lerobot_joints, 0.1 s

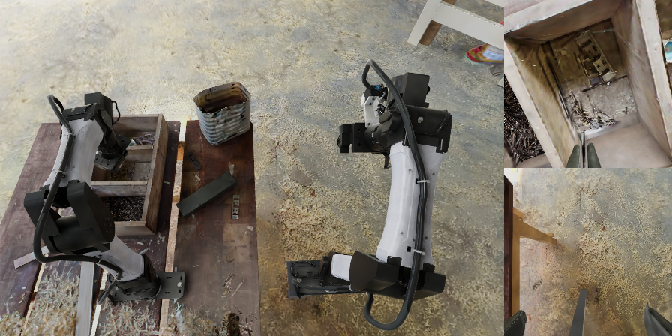R joints -14 78 99 -83 -6 -11, 279 -308 301, 48 0 -88, -2 -100 -1, 92. L joints 11 98 86 -71 -10 -57, 327 354 144, 9 19 -98, 94 -35 1, 3. Camera -90 -29 866, 47 -2 -88, -4 -100 0
{"right_j1.pos": -13.8, "right_j2.pos": 78.0, "right_j3.pos": 98.7, "right_j4.pos": -83.5, "right_j5.pos": -6.3, "right_j6.pos": -10.9, "right_grip.pos": 100, "left_j1.pos": 11.2, "left_j2.pos": 98.2, "left_j3.pos": 86.3, "left_j4.pos": -71.3, "left_j5.pos": -9.5, "left_j6.pos": -57.4, "left_grip.pos": 4}

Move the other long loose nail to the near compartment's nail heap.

{"right_j1.pos": -13.8, "right_j2.pos": 78.0, "right_j3.pos": 98.7, "right_j4.pos": -83.5, "right_j5.pos": -6.3, "right_j6.pos": -10.9, "right_grip.pos": 100, "left_j1.pos": 12.4, "left_j2.pos": 91.9, "left_j3.pos": 80.7, "left_j4.pos": -69.1, "left_j5.pos": -8.7, "left_j6.pos": -41.5, "left_grip.pos": 0}
